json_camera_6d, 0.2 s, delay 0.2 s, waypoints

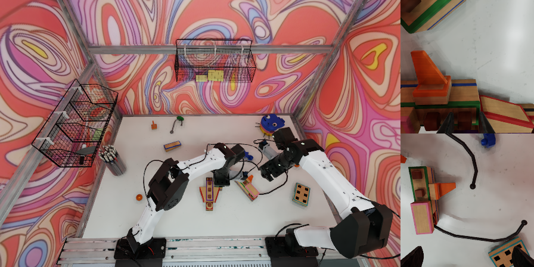R 306 157 805, -6 44 89, 85 -44 28, 91. L 93 231 878, 2 64 77, 0 77 -64, 27. Camera 891, 0 -63 -78
{"right": {"position": [0.306, 0.157, 0.805], "rotation": [-0.518, -0.780, 0.351, 0.853, -0.440, 0.280], "gripper": 0.091}, "left": {"position": [0.093, 0.231, 0.878], "rotation": [1.000, -0.009, -0.014, -0.002, 0.769, -0.639], "gripper": 0.027}}

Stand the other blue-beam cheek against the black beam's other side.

{"right": {"position": [0.306, 0.157, 0.805], "rotation": [-0.518, -0.779, 0.353, 0.853, -0.441, 0.280], "gripper": 0.091}, "left": {"position": [0.059, 0.196, 0.839], "rotation": [0.995, -0.102, 0.023, 0.095, 0.794, -0.601], "gripper": 0.027}}
